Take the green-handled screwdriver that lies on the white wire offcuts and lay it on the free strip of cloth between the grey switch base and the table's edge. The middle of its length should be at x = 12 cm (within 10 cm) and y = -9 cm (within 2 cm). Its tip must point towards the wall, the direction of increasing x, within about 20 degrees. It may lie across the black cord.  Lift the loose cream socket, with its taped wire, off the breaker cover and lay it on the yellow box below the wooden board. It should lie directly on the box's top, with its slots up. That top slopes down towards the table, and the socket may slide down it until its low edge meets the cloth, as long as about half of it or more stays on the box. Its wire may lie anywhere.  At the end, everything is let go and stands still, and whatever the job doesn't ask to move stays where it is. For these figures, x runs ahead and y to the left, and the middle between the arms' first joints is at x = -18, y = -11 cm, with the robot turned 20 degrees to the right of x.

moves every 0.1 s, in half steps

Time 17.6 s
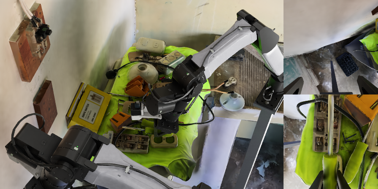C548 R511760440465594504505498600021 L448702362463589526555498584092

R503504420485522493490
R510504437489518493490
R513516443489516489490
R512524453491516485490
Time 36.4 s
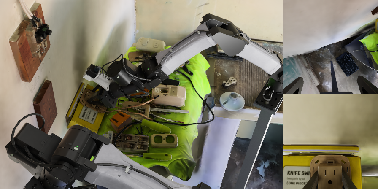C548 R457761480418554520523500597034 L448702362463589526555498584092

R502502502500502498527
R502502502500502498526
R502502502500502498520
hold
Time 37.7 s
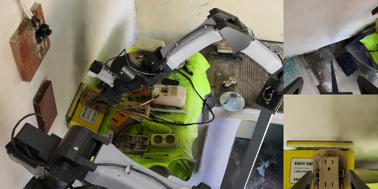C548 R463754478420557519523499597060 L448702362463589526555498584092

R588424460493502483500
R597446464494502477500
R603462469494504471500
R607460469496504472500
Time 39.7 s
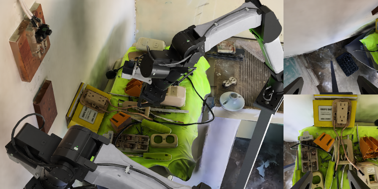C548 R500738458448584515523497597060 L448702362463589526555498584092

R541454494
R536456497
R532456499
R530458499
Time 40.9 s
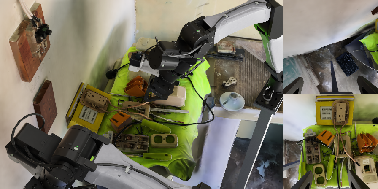C548 R505731458447584512523500597060 L448702362463589526555498584092

R498512500
R498512500
R498512500
R498510500
R498510500
R498510500
R498510500
R498510500
R498510500
R498510500
R498510500
R498508500
hold
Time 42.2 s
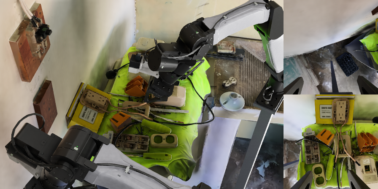C548 R505732458448585513523499597060 L448702362463589526555498584092

hold
hold
hold
hold
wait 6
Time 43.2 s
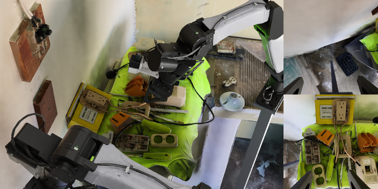C548 R505732458448584513523499597060 L448702362463589526555498584092

hold
hold
hold
hold
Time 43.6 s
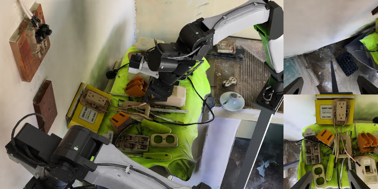C548 R505732458448584513523499597060 L448702362463589526555498584092

done
